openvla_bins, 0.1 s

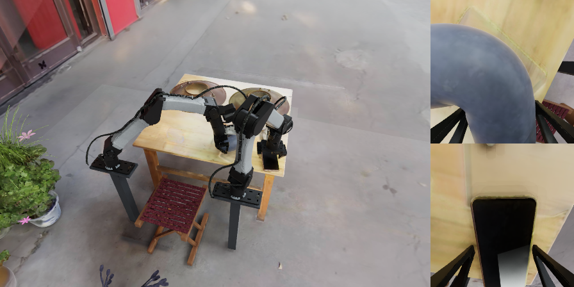R 265 62 1262, 2 60 80, 100 4 -5, 92. L 46 9 1287, 27 71 65, 6 67 -74, 92. Camera 1408, -1 -73 -69

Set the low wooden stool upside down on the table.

127 122 121 128 127 126 255 126 120 122 128 127 128 255
